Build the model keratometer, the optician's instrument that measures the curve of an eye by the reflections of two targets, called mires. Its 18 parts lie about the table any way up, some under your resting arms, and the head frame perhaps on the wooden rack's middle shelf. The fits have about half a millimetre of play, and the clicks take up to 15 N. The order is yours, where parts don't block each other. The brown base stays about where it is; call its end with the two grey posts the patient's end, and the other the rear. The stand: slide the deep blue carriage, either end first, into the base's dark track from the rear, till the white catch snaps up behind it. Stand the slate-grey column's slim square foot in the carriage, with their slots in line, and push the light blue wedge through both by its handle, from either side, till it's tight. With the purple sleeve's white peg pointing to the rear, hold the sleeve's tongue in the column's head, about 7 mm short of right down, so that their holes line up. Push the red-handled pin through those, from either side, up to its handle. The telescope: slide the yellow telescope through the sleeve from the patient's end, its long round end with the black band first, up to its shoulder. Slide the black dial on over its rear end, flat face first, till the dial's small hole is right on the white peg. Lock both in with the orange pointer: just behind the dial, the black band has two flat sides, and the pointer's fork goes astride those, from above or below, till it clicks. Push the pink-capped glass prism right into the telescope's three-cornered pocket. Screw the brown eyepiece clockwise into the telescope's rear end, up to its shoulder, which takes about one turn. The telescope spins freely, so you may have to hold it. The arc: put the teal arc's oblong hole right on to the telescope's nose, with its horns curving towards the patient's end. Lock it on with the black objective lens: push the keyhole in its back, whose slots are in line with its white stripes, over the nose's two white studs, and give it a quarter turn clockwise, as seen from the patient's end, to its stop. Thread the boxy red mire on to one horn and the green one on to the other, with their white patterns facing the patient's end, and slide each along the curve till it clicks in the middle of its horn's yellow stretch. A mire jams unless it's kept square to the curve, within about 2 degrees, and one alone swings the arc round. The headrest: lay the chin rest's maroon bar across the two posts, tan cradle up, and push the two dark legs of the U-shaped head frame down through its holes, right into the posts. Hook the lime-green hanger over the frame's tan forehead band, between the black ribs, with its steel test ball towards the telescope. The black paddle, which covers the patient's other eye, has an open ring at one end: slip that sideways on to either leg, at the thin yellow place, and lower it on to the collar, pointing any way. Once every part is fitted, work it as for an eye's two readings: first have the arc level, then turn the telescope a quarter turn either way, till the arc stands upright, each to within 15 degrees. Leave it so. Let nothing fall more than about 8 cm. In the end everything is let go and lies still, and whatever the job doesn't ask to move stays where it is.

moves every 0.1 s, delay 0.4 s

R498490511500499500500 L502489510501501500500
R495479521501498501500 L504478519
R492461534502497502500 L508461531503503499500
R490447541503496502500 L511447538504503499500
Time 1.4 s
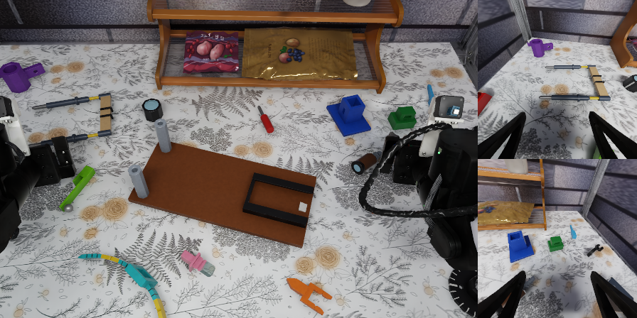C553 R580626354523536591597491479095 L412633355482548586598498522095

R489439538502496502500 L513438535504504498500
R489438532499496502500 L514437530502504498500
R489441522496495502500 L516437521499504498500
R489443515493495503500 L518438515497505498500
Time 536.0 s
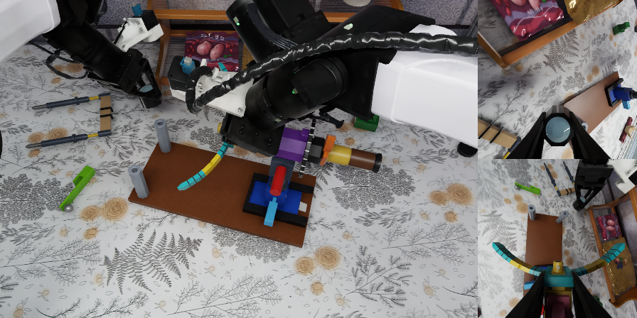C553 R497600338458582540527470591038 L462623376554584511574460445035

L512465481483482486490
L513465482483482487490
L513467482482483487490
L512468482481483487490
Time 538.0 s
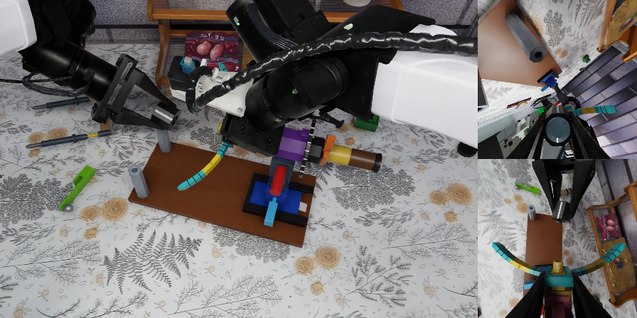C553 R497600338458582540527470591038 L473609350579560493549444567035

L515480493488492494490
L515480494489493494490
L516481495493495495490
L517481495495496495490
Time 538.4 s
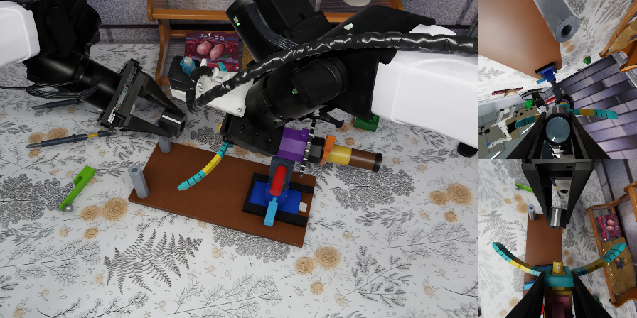C553 R497600338458582540527470591038 L477608346582556491537460584035

L517481496499497495490
L516480497501498495490
L513479499502499495490
L512479500503500495490
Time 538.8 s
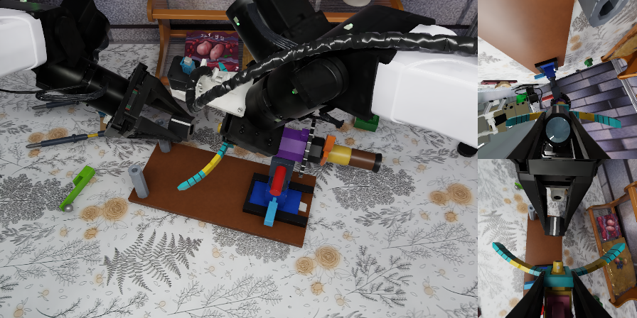C553 R497600338458582540527470591038 L480609344584554489530471591035

L511480500503500496490
L510481499503500496490
L510481498503500496490
L510481498503500496490
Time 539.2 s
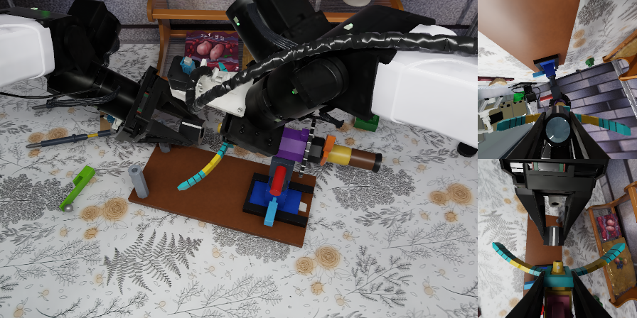C553 R497600338458582540527470591038 L484608342584553490528473592035

L509481499503500496490
L507482499503500496490
L504482500503500497490
L503482500503500497490
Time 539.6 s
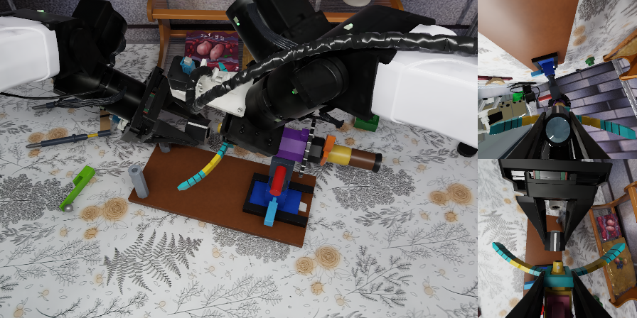C553 R497600338458582540527470591038 L486608342584553490528473592035

L503481500503501497490
L503481500503501497490
L503482501503501497490
L503484501503501497490
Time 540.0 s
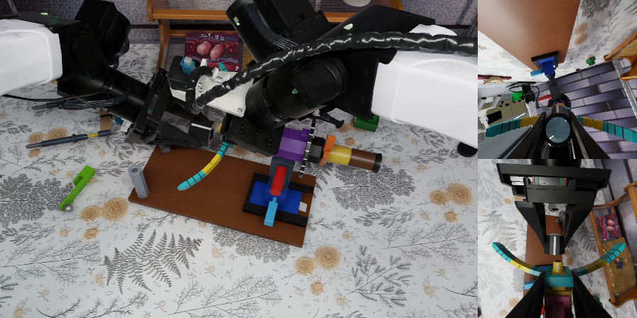C553 R497600338458582540527470591038 L487608341584553490528474592035

L503489501502500497490
L502495499
hold
L500502500
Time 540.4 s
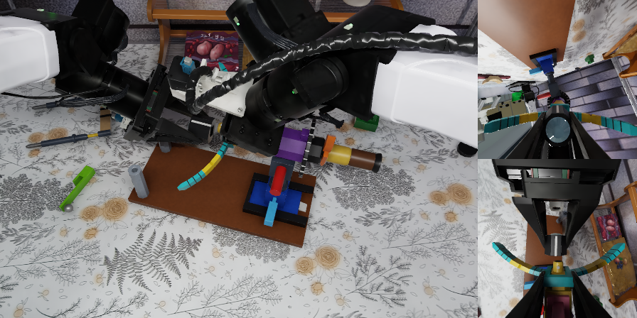C553 R497600338458582540527470591038 L488606342585552491528471592035

L499503500
L499503500
L499503500
L499503501
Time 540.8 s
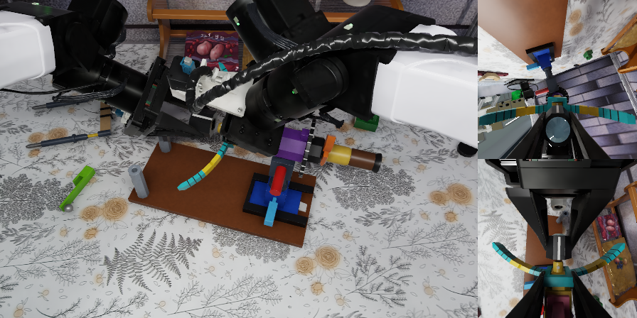C553 R497600338458582540527470591038 L488603341586550491527470591035

L499503500
L499503500
L499503500
L500503500
L500502500
L500502500
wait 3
L501503500499500499490
L502504500498500497490
L502503500498500497490
L502502501
L503500501
L503501501
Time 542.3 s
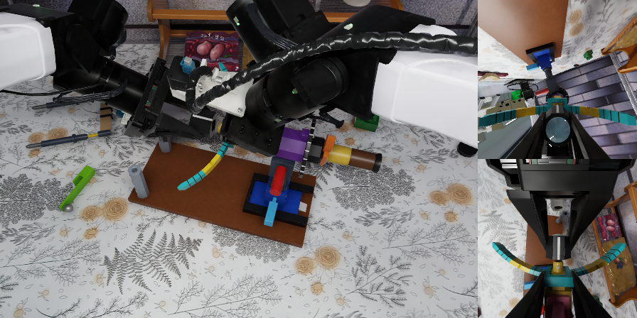C553 R497600338458582540527470591038 L488604341586550491527470592035

L502501500
L501502500
L501502500
hold
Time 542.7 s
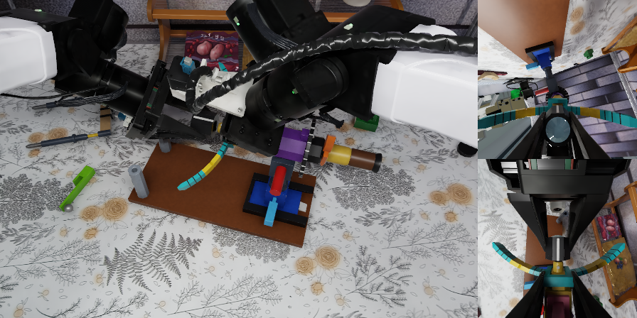C553 R497600338458582540527470591038 L489604341587548491526470592035

hold
L501502501500500501490
L501502501
L501502501
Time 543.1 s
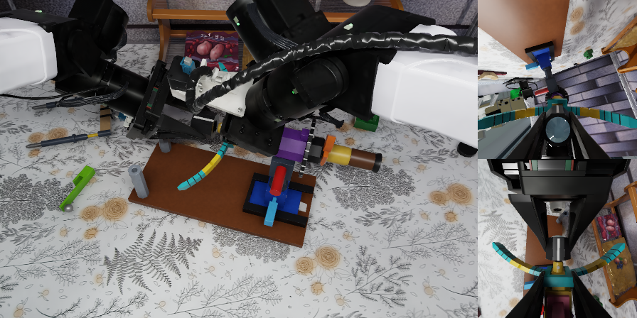C553 R497600338458582540527470591038 L489604341587548491526470592035

L501502501
L501502501
L501502501
L502502501
L502502502
L502502502
L502502501
L503501499
L502502499
L501502500
hold
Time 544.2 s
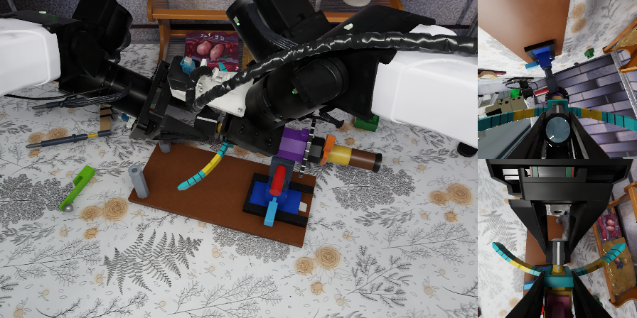C553 R497600338458582540527470591038 L490604341587547490526471592035

L500500501
L500499501
L500497501
L500497500
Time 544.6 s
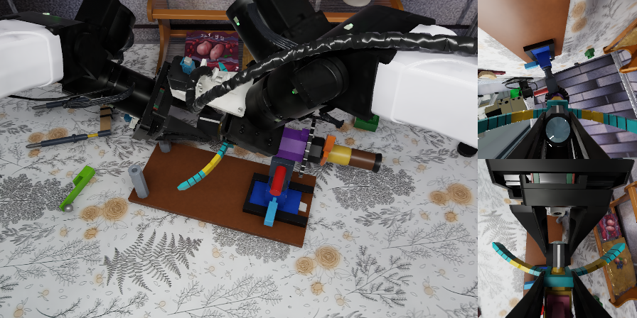C553 R497600338458582540527470591038 L491604341587548490526471592035

L499497499
L499498499
L499498498
L501499499
L503500500
L502500500
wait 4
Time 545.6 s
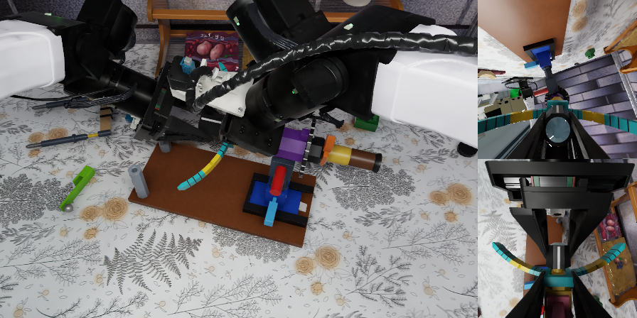C553 R497600338458582540527470591038 L491604341587548490526472592035

hold
hold
hold
hold
L502499500
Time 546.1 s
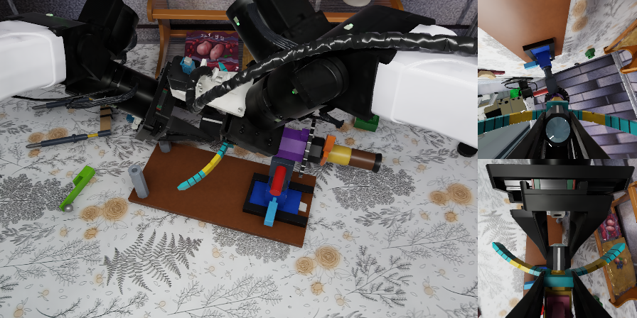C553 R497600338458582540527470591038 L492604341587548490526471592035

L505499498501500499490
L505499498
L506499497
L506499497
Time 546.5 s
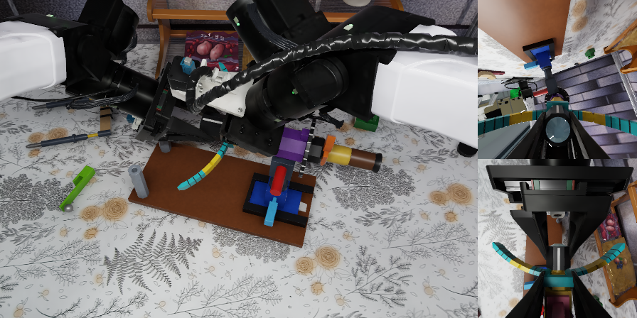C553 R497600338458582540527469591038 L492604341587548490526471592035

L505499496500501500490
L504498496500502500490
L504498496
L504498496
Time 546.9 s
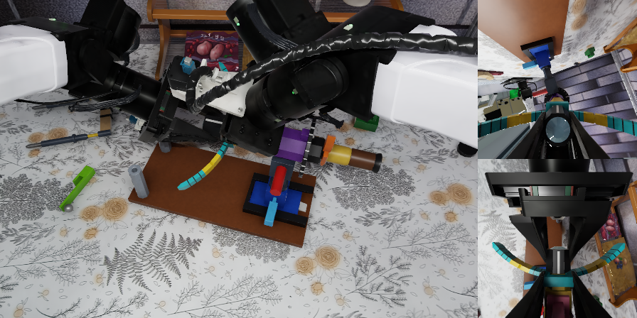C553 R497600338458582540527469591038 L493604340588547491526470592035

L504498496
L504498496
L504498496
L504498496
L504498497
L504498497
L504498497
L504498497
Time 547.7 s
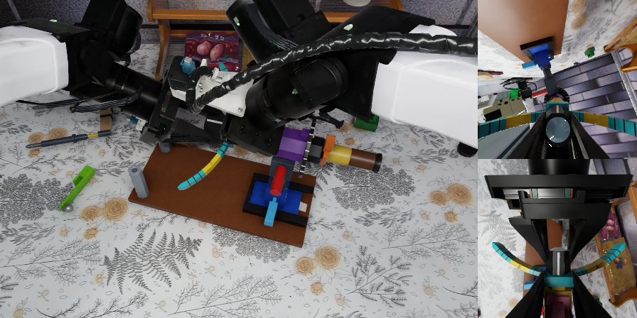C553 R497600338458582540527469591038 L493605340588547491526470592035

L504498497
L503498497
L503498497
L503498497
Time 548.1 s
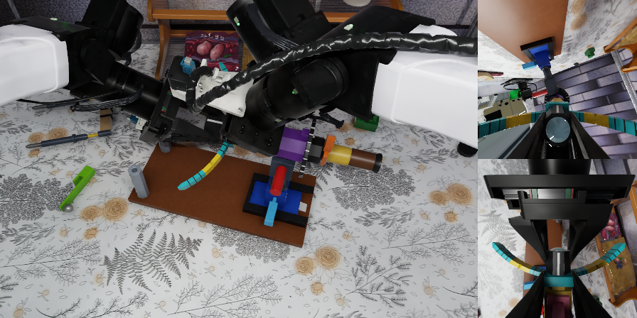C553 R497600338458582540527469591038 L494604340587548491526470592035

L504498498
L503498498
L503498498
L503498497
L503498498
L503498498
L503498498
L503498498
R500501499498500500490 L504498501503501498490
R500502498 L504497504507501498490
R500502498496500501490 L504497504511501496490
R500502498495500501490 L504497504514502495490
R499502498493499502490 L504496504517501494490
R498502498493499502490 L502496504519501494490
R497502498492499502490 L501496504520500493490
R496502498493499502490 L500495504519500493490
R496502498492499502490 L500495504519500493490
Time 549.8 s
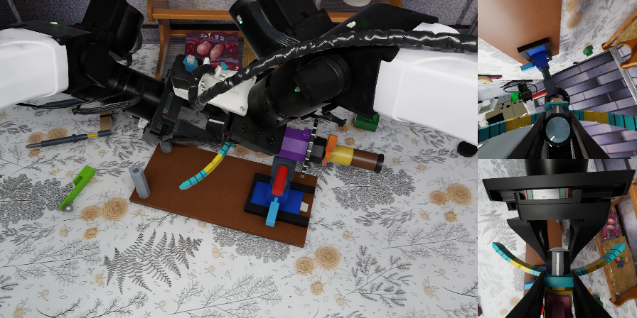C553 R498600338458582539528470591038 L494604340588548493527465590035

R496502499492499502490 L500495504519501493490
R496502499492499503490 L500494504519501493490
R496502498492499503490 L500494504520501493490
R496502498492499503490 L500494503520500493490
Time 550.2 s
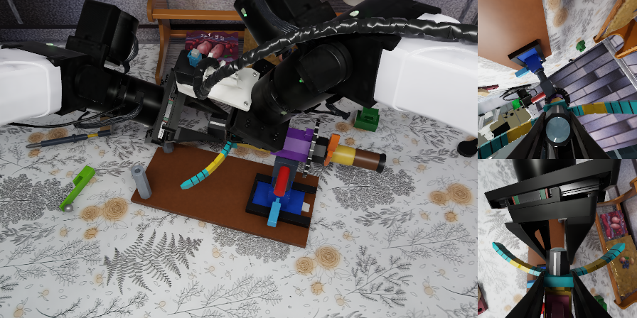C553 R499600338457583534528476593038 L495604341590544500525449582035

R496502498492499502490 L500494504521500493490
R496502498492499502490 L500493503521500493490
R496502498492499502490 L500493503520501493490
R496502498492499503490 L499493503521501493490
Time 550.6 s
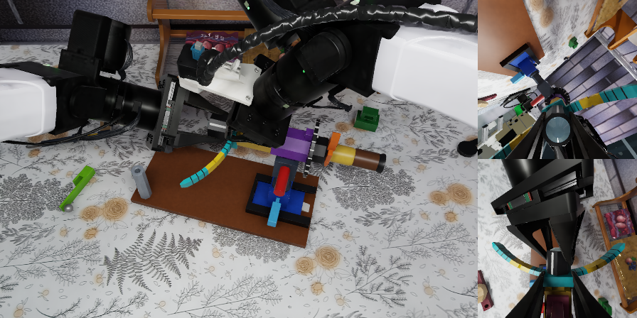C553 R499600338455584530528481594038 L495604341592539506522436573035

R496502498492499503490 L499492502521501493490
R496502498492499503490 L499492502521500493490
R495502498492499502490 L499492502521500493490
R495502498492499502490 L499492502521500493490
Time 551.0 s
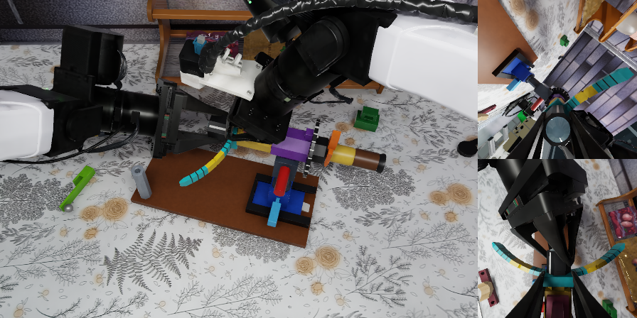C553 R499600339454585525528487595038 L495604341594533511519424563035

R496501498492499502490 L499492501521500494490
R496501498492499503490 L499492501521500493490
R496501498492499503490 L498491501522500493490
R496501498492500503490 L498491501522501493490
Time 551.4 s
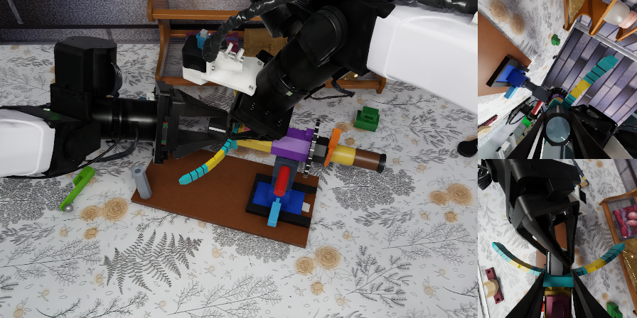C553 R499600339453586521528493596038 L495604341595526516515415550035

R496501498492500503490 L498492501522501493490
R496502498492500502490 L498492501522501493490
R496502498492500502490 L498491500522501492490
R496502499492500502490 L498493500522501493490
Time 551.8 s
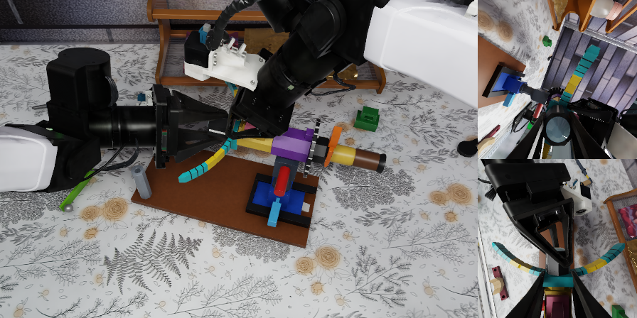C553 R499599339451586516528499596038 L495603341596520520511408536035

R496501499492500503490 L498493500521501493490
R496501499493500503490 L498495499519501494490
R495501500493500502490 L497497499517501494490
R495501500494500502490 L497499499514501495490
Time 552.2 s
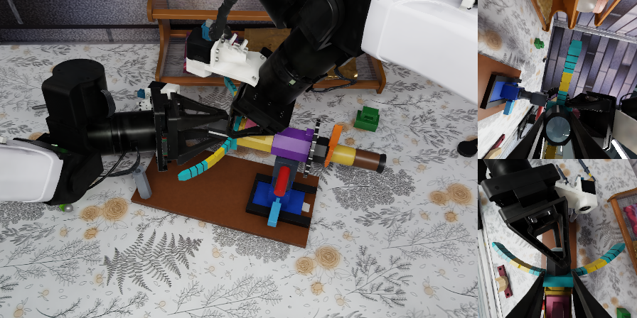C553 R499599339450586512528503596038 L495603341597513522508403524035

R495501500495500502490 L497501498511501496490
R495501500497500502490 L496500498508500498490
R494501500497500502490 L496501498506500499490
R494501500 L496501498504500499490
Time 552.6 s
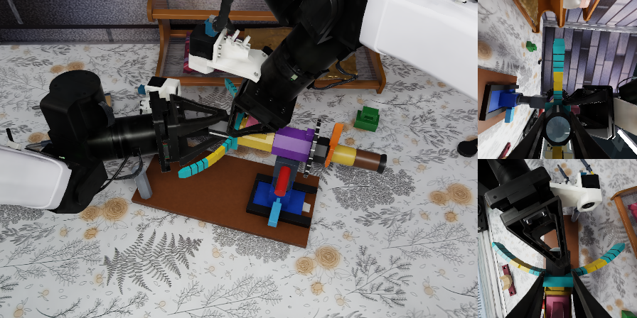C553 R499599339449586507528509595038 L495603341597505523503400509035

R494501500 L496501498504500499490
R494501500 L496501498503500499490
R495501500 L496501498503500499490
R495501501 L497500499503500499490
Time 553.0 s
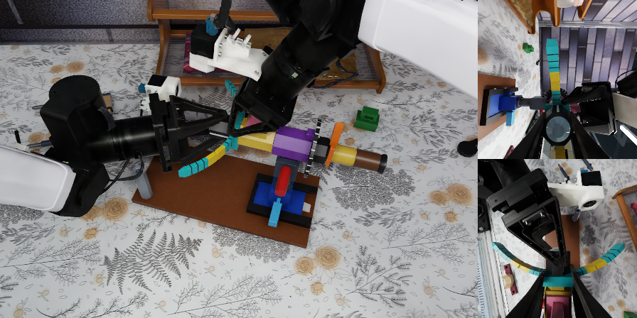C553 R499599339449586506528511595038 L496603341597502523502400504035

R495501501 L497500499503501499490
R496501502 L497500499503501499490
R496500502 L498499499503501500490
R497500502 L498499499503501500490
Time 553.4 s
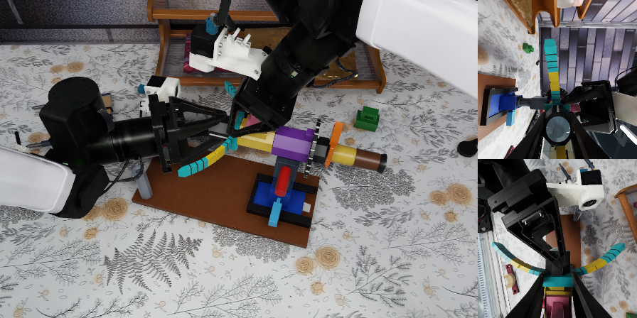C553 R499600339449586504528512595038 L495603341597502523501400503035

R497500502 L498499499503501500490
R497500501 L499499499503501500490
R498499502
R498499501
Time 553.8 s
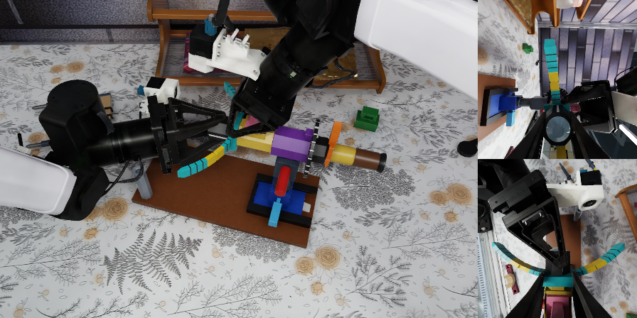C553 R499600339449586504528512595038 L495603341597501523500400503035

R498499502
R498499502
R498499502
R498499501
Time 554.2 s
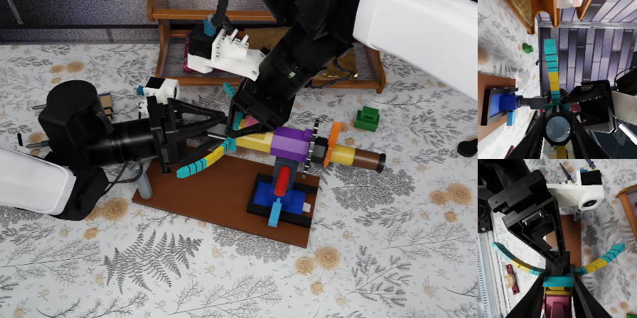C553 R499600339449586504528512595038 L495603341597501523500400503035

R498499501
R499499501
R499499501
R499499501
R499499501
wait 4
R499500501501500500514 L500499499501500500514
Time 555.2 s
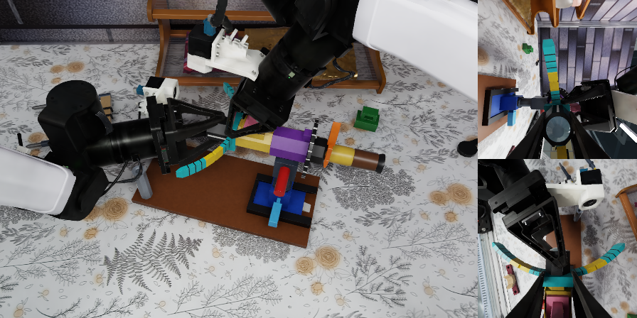C553 R499600339449586504529513595038 L495603341597501523501400502035

R499500501501500500512 L500499499501500500512
R500500501500500500511 L500499500500500500511
R497494502504497501500 L499501507492496499500
R495492502506495501500 L499501510489495499500
R495492503506495501500 L499501510489495499500
R496492503506496501500 L499501510490495499500
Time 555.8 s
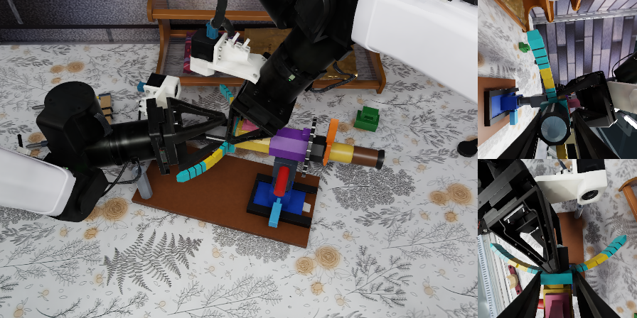C553 R500602339450586502532517593049 L495603339598500519501400493047

R497492504506497501500 L499501509491496499500
R500487504505498501500 L492501506493496500500
R503482503504498501500 L486502504495497500500
R507478501503499502500 L478501500497498501500
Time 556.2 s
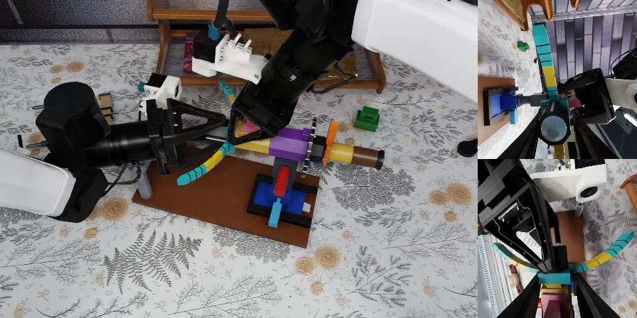C553 R500602339450587501532517593049 L495603338598500518501400493047

R511479497 L472501496
R515480495 L470497495498498501500
R517475495 L471494495497497501500
R516471495498503503500 L478492504494493502514
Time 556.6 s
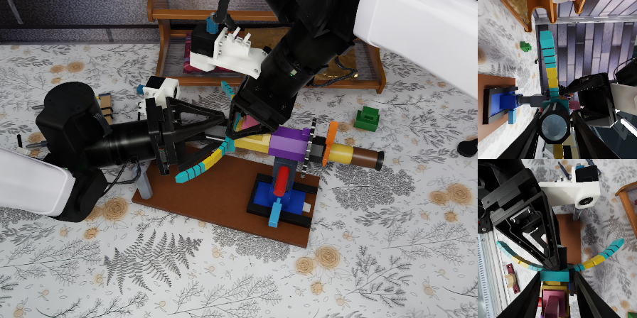C553 R499599340449586504529513595049 L494603340598500521500400499047

R515472493496505505500 L483494512491490503514
R513475493495506508512 L487499520487486504508
R511475494495508510512 L486502529486482505500
R508473497496510513506 L483503534485480506500
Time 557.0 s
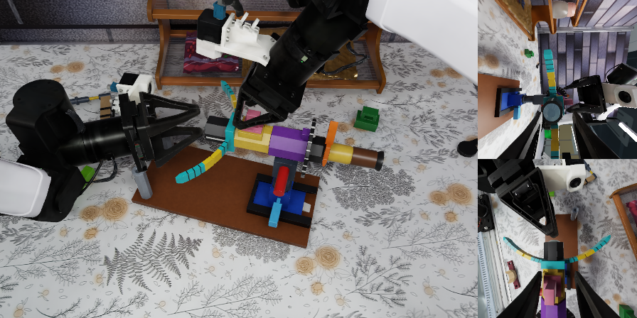C553 R502595341449586505529512595049 L485601342596500527500400500050

R507472498496511515500 L481504535485478506500
R506475501495512517500 L478507533484477507500
R505476505495513519500 L477509531483477508500
R505476508496514521500 L475511528483477508500
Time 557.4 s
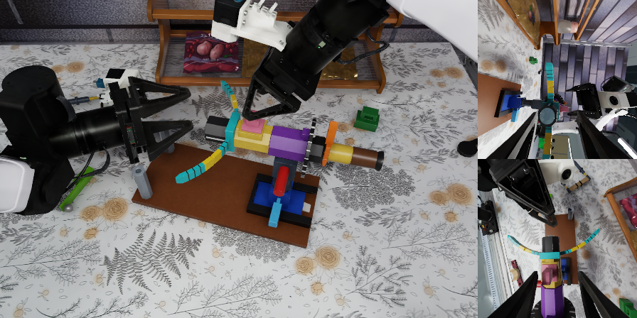C553 R506591342446584505533516593060 L482599347592507537503401510060

R505474510497514523500 L473512527483477508500
R507471512498514526500 L470514523482477509500
R508469514499514528500 L468515520482477510500
R511469513499513529500 L466514516483477510500
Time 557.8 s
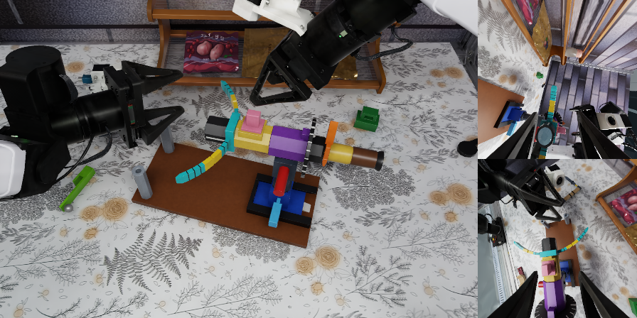C553 R509587344437577509542524588060 L478600356582519554506403525060

R512468513500512530500 L465514513483477511500
R515468510502509531500 L463515510483477511500
R517469508503507531500 L461515508484477512500
R517470503505505528500 L461515505485479512500
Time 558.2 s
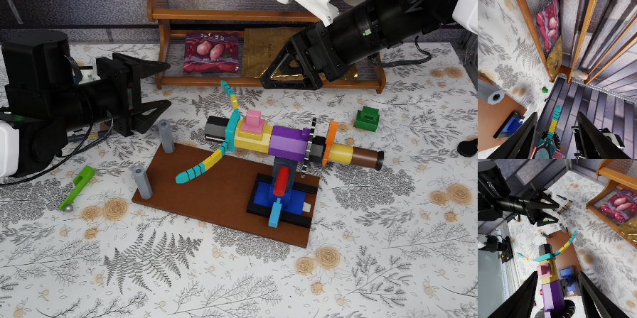C553 R512585348427566515549535580060 L473604363569533564507408539060

R515471499506502524500 L463515502486481511500
R512472496507500520500 L467513500487483510500
R509473494507499516500 L472512498489486509500
R507477492506499513500 L476511497490489507500
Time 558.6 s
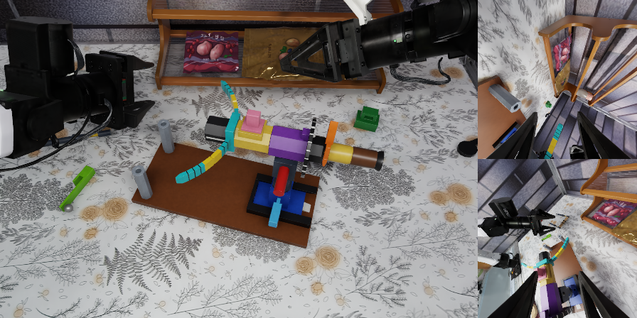C553 R519583353415545526549551571060 L464608368549550571506417555060

R506480491505498510500 L478510496492490506500
R506483491505498508500 L480509497492491506500
R507485491504499507500 L481508498493492506500
R507487490504499507500 L482507499494493505500
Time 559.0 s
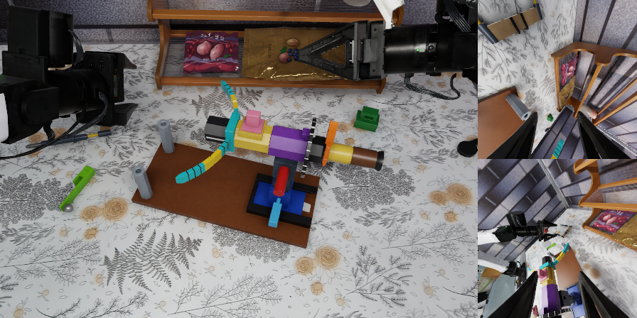C553 R524581354409530530542558570060 L456610368534561572505423563060

R507487490504499506500 L484508498494493505500
R505486492504499505500 L486510498494495504500
R503486493503499504500 L489508498495496503500
R502487492503499503500 L492507499496497502500
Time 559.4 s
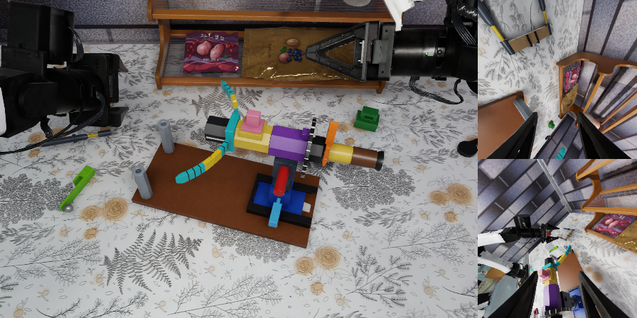C553 R525580353408524530539559571060 L453611368526566571504426567060

R502489492502499503500 L492507499497498501500
R502490492502499502500 L493506499497498501500
R502490492502499502500 L493506499497498501500
R502491494 L495506499497499501500
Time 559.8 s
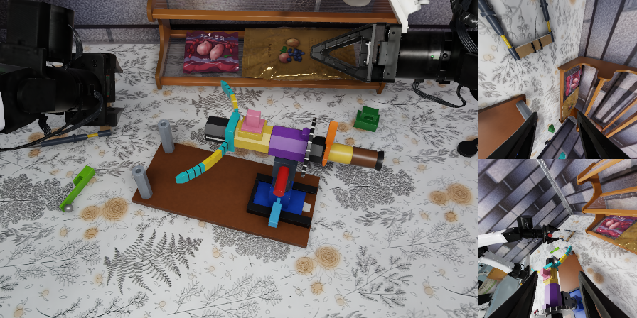C553 R526579353407521531537559572060 L451612368522568570503428569060

R501495496 L497504499
L498502500
R500502500
hold
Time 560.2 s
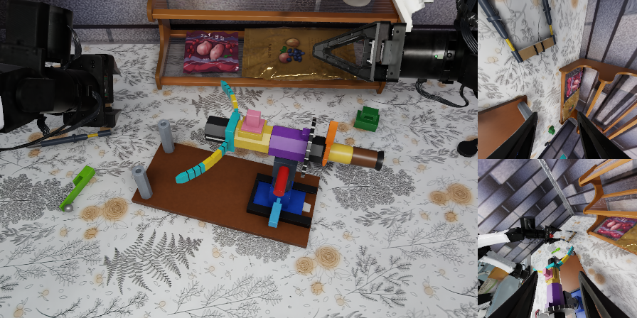C553 R527577351407519530536559573060 L449612368521569569503429570060

hold
hold
hold
R506503497501500503500 L489503499497495505500
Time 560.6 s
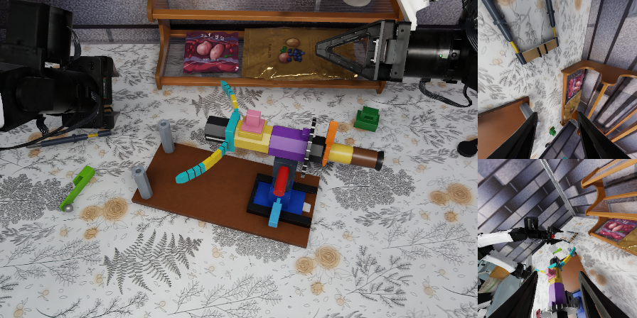C553 R527576351406518530535559573060 L449613367520570568503430571060

R512505493501500506500 L478506497493489509500
R516506489502500507500 L468509494489485513500
R515501487504499507500 L462511490487483515500
R511495486507498506500 L458513486485482517500
R510495485507497506500 L457515483485481518500
R509497485507497505500 L456513481485482519500
R509499486506497504500 L455512479484482519500
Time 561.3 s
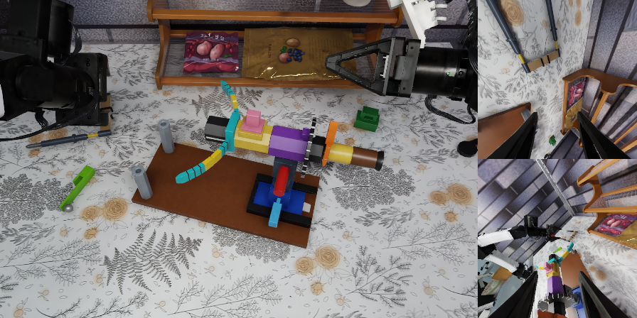C553 R531581349406514531533562571060 L444613368509575566502434575060

R508500486506498503500 L454509478484483520500
R507501485506498503500 L454507478485484521500
R507503484506498502500 L455507477484485523500
R507504485506498502500 L456506476484486523500
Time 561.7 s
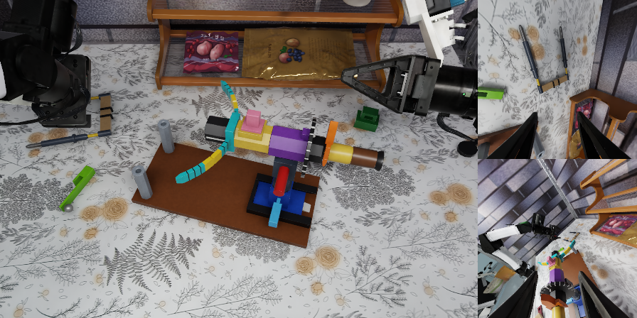C553 R535582345405508531529562573060 L434616366489581557499442582060

R506504485506498502500 L456503478484487524500
R506505485506499501500 L456501477484488524500
R505506485506499501500 L456500478483489525500
R505507486506499500500 L457501479482490525500
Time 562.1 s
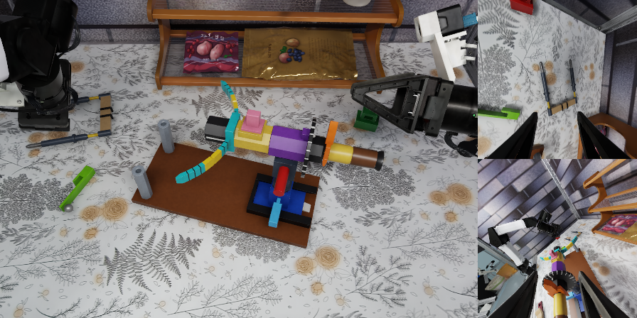C553 R538585340405504530526560576060 L420617363463583542496454589060

R504509489506500500500 L458502481481492526500
R504512491505500500500 L459502482481493526500
R502515496504501500500 L459504484480494526500
R501519500 L459506486479495525500
